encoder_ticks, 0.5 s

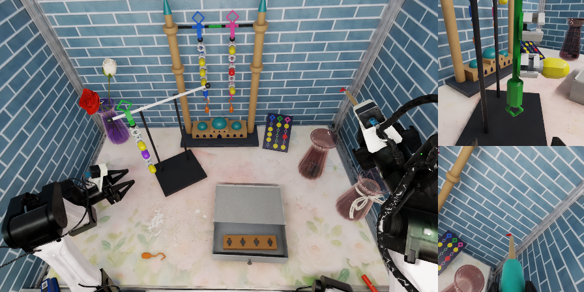R joints -18 51 79 -32 -17 -39, 275 -342 494, 100 -1 -5, 2 -79 61, 20. L joints 28 112 34 77 82 -1, 367 313 148, 59 -81 0, -81 -59 2, 55. Camera -89 -39 847, 65 3 -76, 1 -100 -3
1844,2625,2949,1689,1852,1605,20,2370,3321,2437,2927,2980,2040,55

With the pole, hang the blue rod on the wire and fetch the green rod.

1717,2616,2994,1559,1871,1833,0,2370,3321,2437,2927,2980,2040,55
